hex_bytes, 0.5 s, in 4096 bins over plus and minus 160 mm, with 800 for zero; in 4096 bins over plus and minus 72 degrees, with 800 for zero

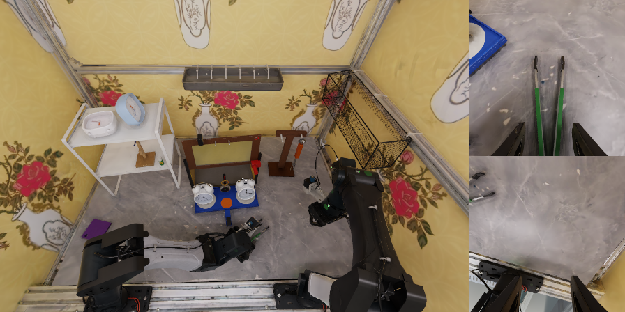R 287 632 264, -5 100 3, 93 3 37, 50. L 59 771 247, 54 68 49, 67 0 -74, 50. Camera 801, 1 76 65, 100 -1 0

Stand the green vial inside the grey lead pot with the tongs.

8008008008008008007537C47EB8788067E880D708
